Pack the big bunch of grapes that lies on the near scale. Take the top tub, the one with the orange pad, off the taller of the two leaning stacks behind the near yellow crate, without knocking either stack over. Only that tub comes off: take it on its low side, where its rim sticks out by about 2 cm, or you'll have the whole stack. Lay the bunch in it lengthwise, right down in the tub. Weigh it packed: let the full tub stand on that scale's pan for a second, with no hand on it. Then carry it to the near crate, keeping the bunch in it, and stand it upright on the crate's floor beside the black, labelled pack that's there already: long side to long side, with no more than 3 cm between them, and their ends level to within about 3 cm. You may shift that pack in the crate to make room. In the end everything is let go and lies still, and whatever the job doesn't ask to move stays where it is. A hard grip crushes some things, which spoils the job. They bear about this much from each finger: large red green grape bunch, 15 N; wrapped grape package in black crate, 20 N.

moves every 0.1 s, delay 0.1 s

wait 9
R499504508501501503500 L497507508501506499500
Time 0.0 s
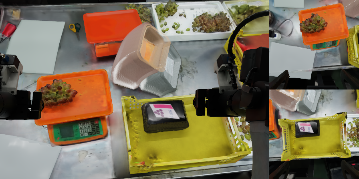C557 R561625322497587549600501504093 L436628318498589546600501503093

R499508516502502506500 L494514515503511498500
R498514529503503511488 L493521522504517497500
R497517540504505515488 L493524527505521496500
R497514538504505514493 L497518526505520497500
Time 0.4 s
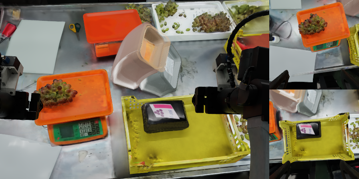C557 R561630327492587549600508502083 L432634322504589546600499493093

R496512540506505515492 L499516526507521497500
R496511541507505516492 L499515526508522496500
R496510538507505515495 L498515522507520496500
R496512541506505516491 L497517524506520496500
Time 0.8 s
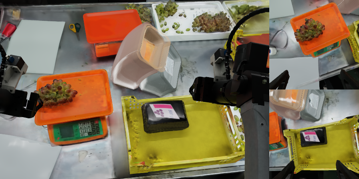C557 R560635338484584552598521497075 L430640329515586549597497476093

R495512543507505517491 L499518524506521496500
R496510539507505516495 L499516521506520496500
R496512540506505516491 L498516521506520495500
R496511543507506517492 L498515522507521495500
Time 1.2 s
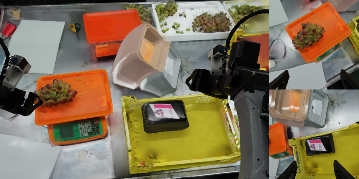C557 R558641349475580555594534493063 L427647335525584547591496460093

R497510540507505515495 L499512521507519495500
R497512541506505516491 L498510523509520496500
R497512543507505517491 L497509523509521495500
R497509539507505516495 L497506521509519495500
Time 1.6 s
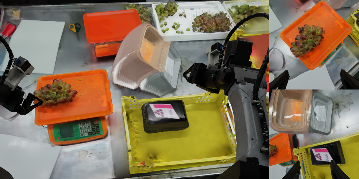C557 R557646361468574560587547489051 L425653342536582545583495444093

R497511541507505516491 L497510521508519495500
R497510542507505517492 L499512519507520494500
R498508540507504515495 L500510517506519494500
R497509538506504515492 L500511515505518493500
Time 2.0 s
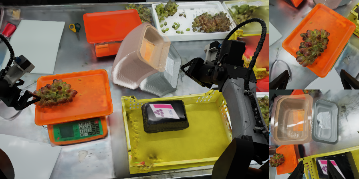C557 R556652372462567564579560485043 L421659350544579543571499430093

R497505534506504514492 L502510510504516493500
R497502532507503513495 L502507509504515493500
R497500528506502511500 L503506506503513493500
R497498522506501508500 L504503502501510493500
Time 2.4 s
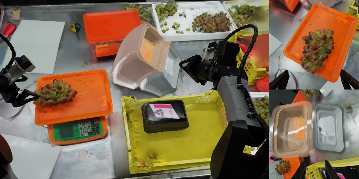C557 R556657380458561567570569482035 L419663355551577540561501421093

R497496518505501507500 L505502501500508493500
R497494516505500505500 L505502500500508493500
R498495515505500505500 L504503501500507492500
R498497514504500504500 L504504500499507492500
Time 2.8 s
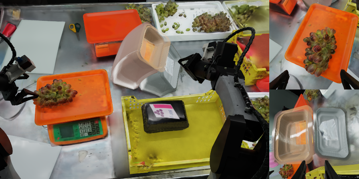C557 R556658383456557569567572482035 L419665358554576537554503416093

R498497514504500504500 L504504500499506492500
R498497514504500504500 L504504500499506492500
R498496513504499504500 L505503498499505492500
R498495511503499503500 L505501497498504492500
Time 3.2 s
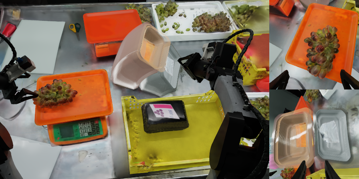C557 R556659386456556570564575482035 L418667360557575535549504413093

R498494509503499502500 L506499495498502493500
R498491508504499501500 L506497494498501493500
R498491508504498501500 L506497494498500493500
R498492507504498501500 L506497494497500493500
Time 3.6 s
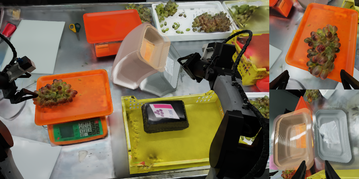C557 R556660386455555570563575481035 L418667360558574534548504412093

R498492507503498501500 L505498495497500494500
R498494505503499501500 L504499496498500495500
R499496503 L502500498
R499499501
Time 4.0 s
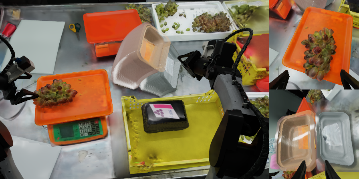C557 R556657388454553572563576484035 L419666358562571533548499412093

hold
hold
hold
hold
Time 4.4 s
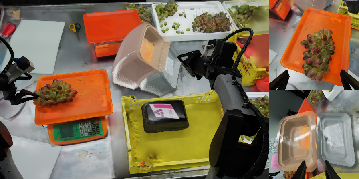C557 R555657388454552572562577485035 L420667358563571533548498412093

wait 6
R494506507499499500500 L504514500500504501500
R487511514499498500500 L508528500500509501500
R481515522 L514541501500511501500
R479513526501497499500 L519549500499511500500
R487504521 L518538500499509501500
